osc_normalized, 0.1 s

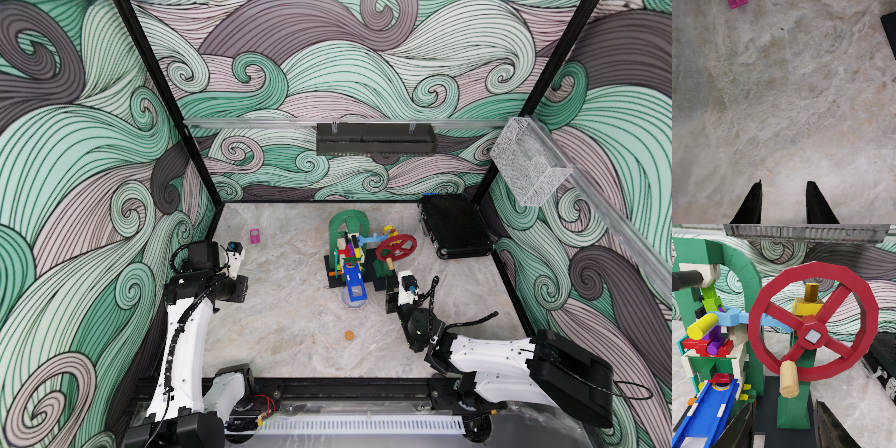R 267 -115 182, 98 18 -3, 18 -98 5, 41. L 233 324 189, 46 -7 -88, -14 -99 0, 30. Camera -126 57 887, 64 0 -76, 0 -100 0

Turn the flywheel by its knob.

[0.008, 0.000, -0.024, -0.002, 0.002, 0.007, 0.08, 0.000, 0.000, 0.000, 0.000, 0.000, 0.000, 0.34]
